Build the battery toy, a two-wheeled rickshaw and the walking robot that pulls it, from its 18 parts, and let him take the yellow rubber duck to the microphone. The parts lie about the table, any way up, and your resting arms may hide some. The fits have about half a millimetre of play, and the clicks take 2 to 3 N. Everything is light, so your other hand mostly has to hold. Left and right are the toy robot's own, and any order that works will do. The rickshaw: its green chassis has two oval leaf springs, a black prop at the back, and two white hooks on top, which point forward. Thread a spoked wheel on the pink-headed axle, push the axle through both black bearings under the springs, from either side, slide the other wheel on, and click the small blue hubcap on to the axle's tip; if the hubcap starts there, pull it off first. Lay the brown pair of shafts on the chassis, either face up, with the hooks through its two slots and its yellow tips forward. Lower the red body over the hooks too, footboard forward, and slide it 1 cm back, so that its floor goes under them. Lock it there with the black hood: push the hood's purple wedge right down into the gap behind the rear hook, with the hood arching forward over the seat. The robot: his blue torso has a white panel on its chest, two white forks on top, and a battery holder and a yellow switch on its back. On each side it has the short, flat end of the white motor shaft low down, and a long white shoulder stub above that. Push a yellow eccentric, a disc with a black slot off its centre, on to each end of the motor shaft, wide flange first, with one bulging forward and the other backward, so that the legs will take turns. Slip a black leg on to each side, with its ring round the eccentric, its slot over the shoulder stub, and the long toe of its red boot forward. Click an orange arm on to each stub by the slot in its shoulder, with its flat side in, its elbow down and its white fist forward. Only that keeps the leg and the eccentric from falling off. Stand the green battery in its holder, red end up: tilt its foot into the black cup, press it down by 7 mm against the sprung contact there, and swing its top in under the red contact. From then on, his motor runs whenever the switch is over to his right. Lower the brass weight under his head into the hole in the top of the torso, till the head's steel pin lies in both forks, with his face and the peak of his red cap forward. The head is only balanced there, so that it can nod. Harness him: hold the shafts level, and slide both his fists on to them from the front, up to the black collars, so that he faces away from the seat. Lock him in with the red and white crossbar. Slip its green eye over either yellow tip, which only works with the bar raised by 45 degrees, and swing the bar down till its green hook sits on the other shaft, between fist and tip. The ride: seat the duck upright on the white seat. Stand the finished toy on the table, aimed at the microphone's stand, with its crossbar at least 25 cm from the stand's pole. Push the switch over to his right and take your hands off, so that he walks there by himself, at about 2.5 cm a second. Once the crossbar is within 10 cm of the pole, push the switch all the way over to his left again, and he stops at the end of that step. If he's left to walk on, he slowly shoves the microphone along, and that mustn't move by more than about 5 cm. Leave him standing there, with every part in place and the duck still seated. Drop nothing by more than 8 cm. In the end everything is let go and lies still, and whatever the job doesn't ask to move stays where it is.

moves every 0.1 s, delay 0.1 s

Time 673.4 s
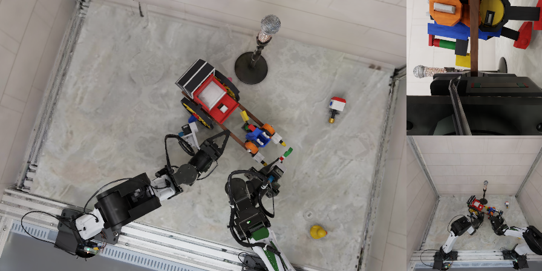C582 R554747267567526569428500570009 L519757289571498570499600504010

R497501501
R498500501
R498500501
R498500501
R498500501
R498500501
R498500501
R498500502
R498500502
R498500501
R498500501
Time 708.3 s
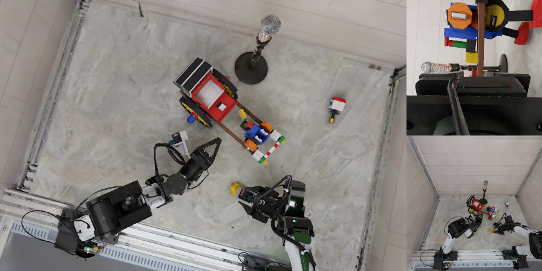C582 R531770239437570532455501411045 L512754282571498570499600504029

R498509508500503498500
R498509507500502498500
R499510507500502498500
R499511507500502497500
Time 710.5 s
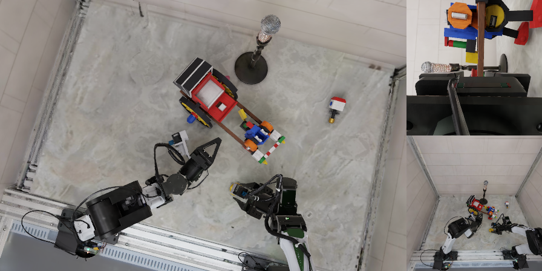C582 R528774242436569534454500411045 L512754282571498570499600504029

R503504502
R502502502
R501500502
R501499502
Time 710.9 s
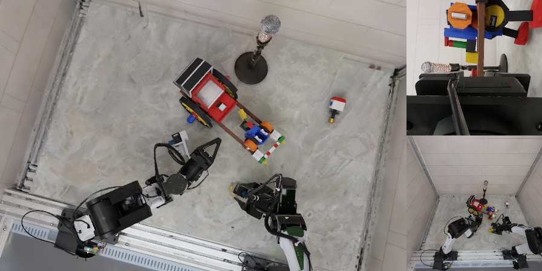C582 R528775242438571533453500412045 L512754282571498570499600504029

R500499502
R500499502
R500499502
R500499502
R500499502501500500475
R500499502501500500475
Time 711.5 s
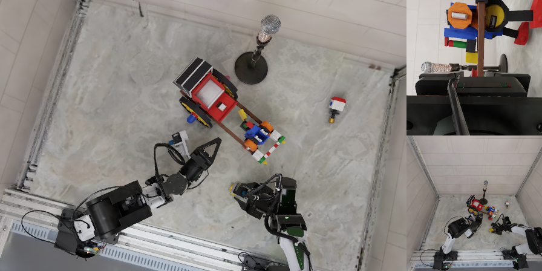C582 R528776242438571533453500412040 L512754282571498570499600504029

R500499502501500500486
hold
hold
hold
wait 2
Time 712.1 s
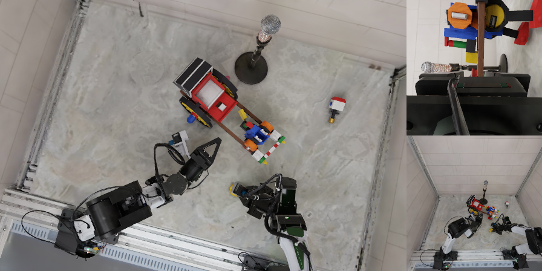C582 R528775242438571534453501412021 L512754282571498570499600504029

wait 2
R500491500
R500482500
R499465504
R498451508500501500500
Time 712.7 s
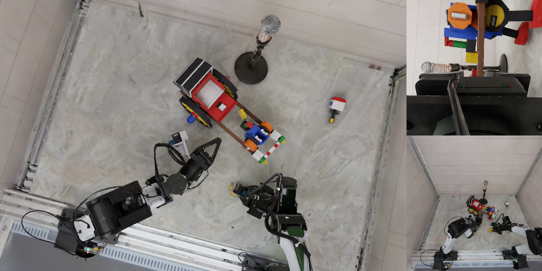C582 R528773243438571534453501412021 L512754282571498570499600504029

R494442519498503499500
R490440526495505499500
R488440531493506498500
R490443533491508498500
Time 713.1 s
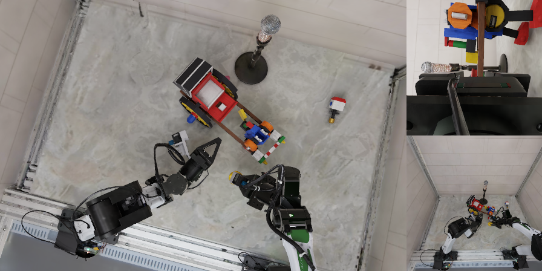C582 R526753253439569539452507412021 L512754282571498570499600504029

R490449535490509499500
R490452537490510499500
R488462545491510499500
R485469552492510499500
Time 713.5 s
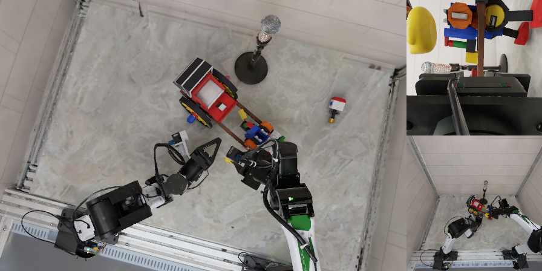C582 R521732269442570541447506415021 L512754282571498570499600504029

R483483560493510500500
R482492564493511500500
R483497565495511500500
R483497565496510501500
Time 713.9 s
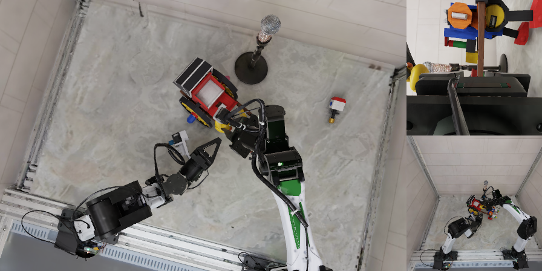C582 R513725291445571543441504419021 L512754282571498570499600504029

R485497559497509501500
R486497553497509501500
R489510534496507500500
R491522517495505500500
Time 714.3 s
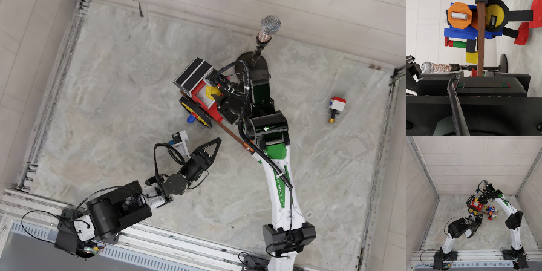C582 R507723313447570549435504424021 L512754282571498570499600504029

R497530503494503499500
R499527501497502499500
R501518503
R501505504
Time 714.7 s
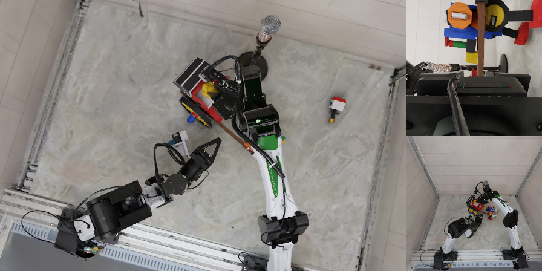C582 R505733314449574545433499425021 L512754282571498570499600504029

R500491505504501501500
R500490504504501501500
R500491503503501501500
R500491502503501501500
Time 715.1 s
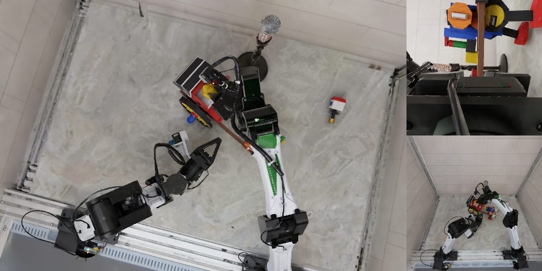C582 R505734315450574545433499426021 L512754282571498570499600504029

R501491502
R500492502
R501492501
R501492501
R501492501
R501492501
R501492501
R501492501
R501492501
R501492501
R501492501
R501493501
R501493500
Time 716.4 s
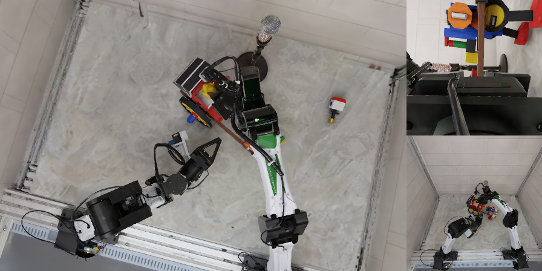C582 R505734316449573546433500426021 L512754282571498570499600504029

R501494500
R501494499
R501493499
R501493499
R501494499
R501494499
R501497499
R500500499
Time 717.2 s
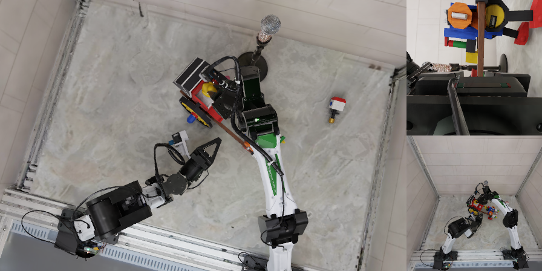C582 R505734316449573546433500426021 L512754282571498570499600504029

R500500498
R500498499
R499495499503500500500
R499492499504500500500
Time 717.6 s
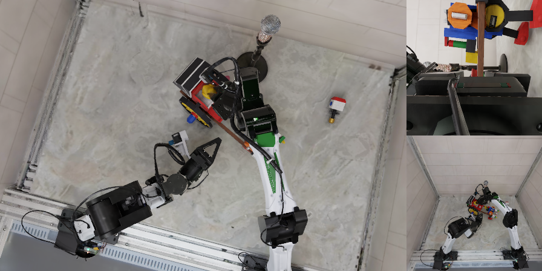C582 R505738316450574545433499426021 L512754282571498570499600504029

R499490499504500500500
R499488499503500500500
R499487500503500500500
R500488499
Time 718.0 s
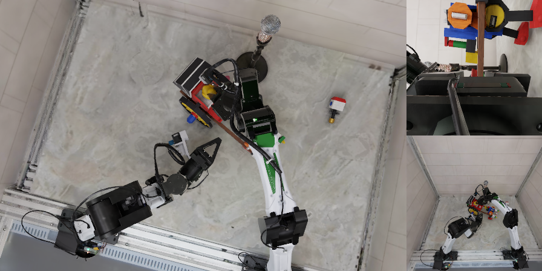C582 R505739316450574545432499426021 L512754282571498570499600504029

R500488499
R499488499
R499488499
R499488499
R499488499
R499488499
R499488499
R499488499
R500488499
R499488499
R499488499
R500489499
R500490499
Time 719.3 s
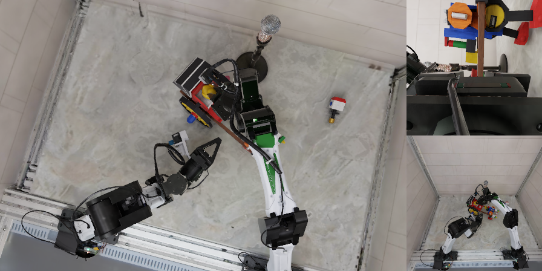C582 R505738315450574546432500426021 L512754282571498570499600504029

R500490500
R500490500
R500490500
R500490500
R500490500
R500490500
R500490500
R500490500
R500490500
R500490500
R500490500
R500490499
R500490500
R500491500
R500491500
R500491500
R500493500
R500495500
R500496500
R500498500
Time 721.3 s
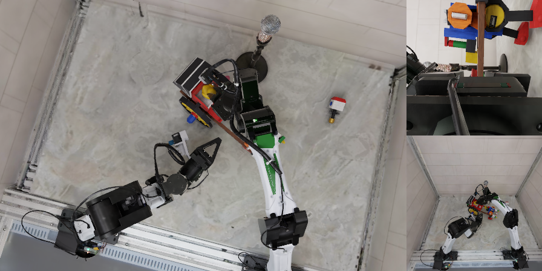C582 R505738316450573546432500426021 L512754282571498570499600504029

R500501499
R500503499
R500503499
R500503499
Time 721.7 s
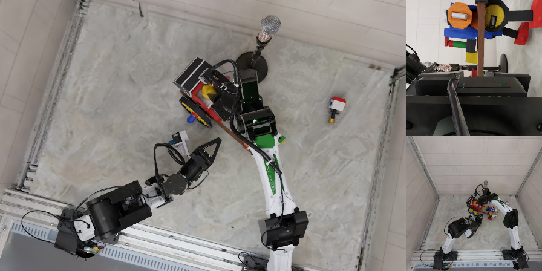C582 R505739316450573546432501426021 L512754282571498570499600504029

R500502499
R500503499
R500503499
R500504499
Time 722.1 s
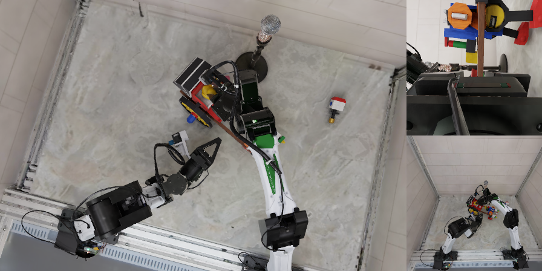C582 R505740316450573547432501426021 L512754282571498570499600504029

R500505499
R500506499
R500507498
R500508498
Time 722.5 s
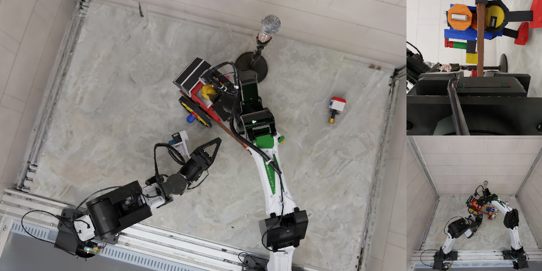C582 R505740316450572548432501426021 L512754282571498570499600504029

R500508498
R500507498
R500507497
R500507497
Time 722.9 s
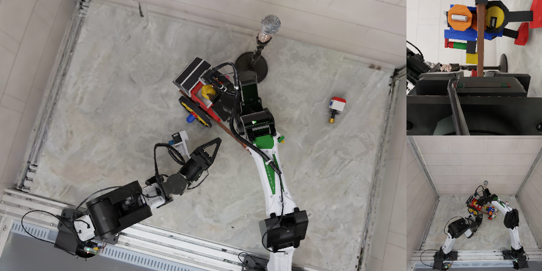C582 R505741316449572548432502426021 L512754282571498570499600504029

R500507497
R501507497
R501507497
R501507497
R501507497
R501507497
R501507497
R501506497
R501506497
R501506497
R501506497
R501506497
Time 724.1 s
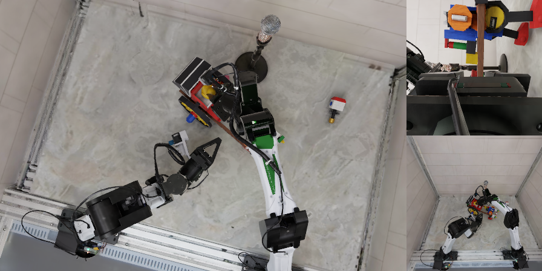C582 R505741316449572548432502426021 L512754282571498570499600504029

R501506497
R500505498
R500505498
R500505498
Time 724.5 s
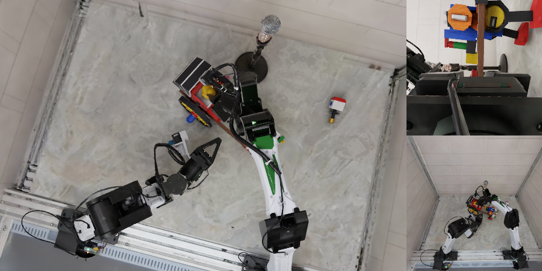C582 R505741316449572548432502426021 L512754282571498570499600504029

R500505498
R500505498
R500505498
R500505498
R500505498
R500502499499500500512
R500500501500500500512
R500497501500500500522
R500493502501500500516
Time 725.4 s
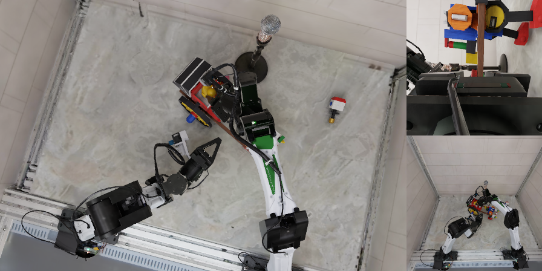C582 R505742315450572547432502426036 L512754282571498570499600504029

R499482503502500501509
R499471504
R499463506504500501500
R499464506503500501500
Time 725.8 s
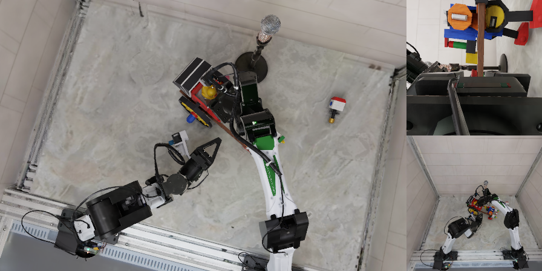C582 R505738314450573547432501426048 L512754282571498570499600504029

R499480504
R499498503
R500511502
R499512504
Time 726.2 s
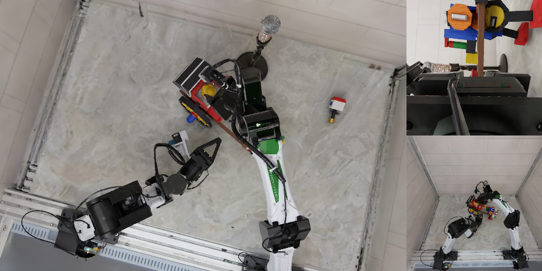C582 R505729315450571549432503426048 L512754282571498570499600504029

R499508506
R499506507
R499506507
R499505508
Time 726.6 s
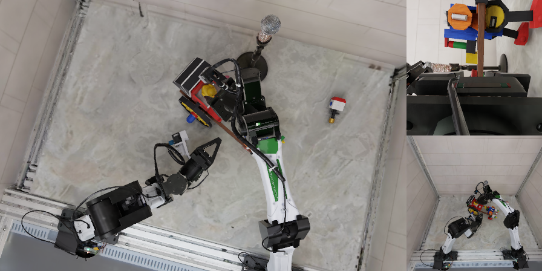C582 R505730314450572548432502426048 L512754282571498570499600504029

R498505508
R498504508
R499504508
R499504508
R499503508
R498503508
R498503508
R498503508
R499503508
R499503508
R499503507
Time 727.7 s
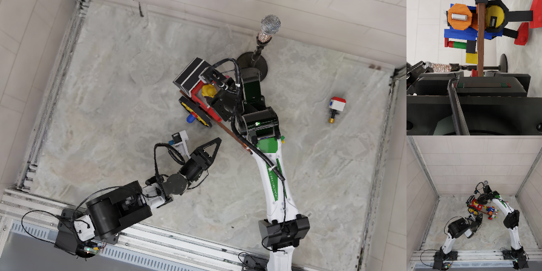C582 R505731314450573547432502426048 L512754282571498570499600504029

R499500507
R499499507
R499499507
R499499507
R499499507
R499499507
